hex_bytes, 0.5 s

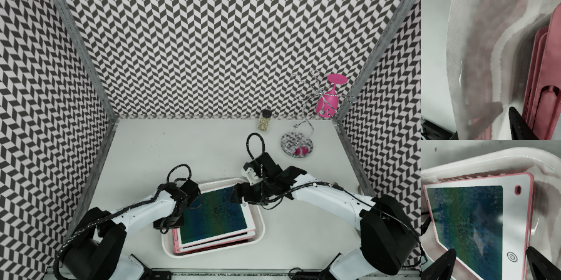R 108 787 365, -52 85 9, 85 51 16, 80. L -166 845 302, -34 94 8, 93 32 18, 33. Camera 882, 0 77 63, 100 0 0

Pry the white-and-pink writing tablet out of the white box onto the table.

80B82C702A8F83D8E24F0800800800800800800AD6
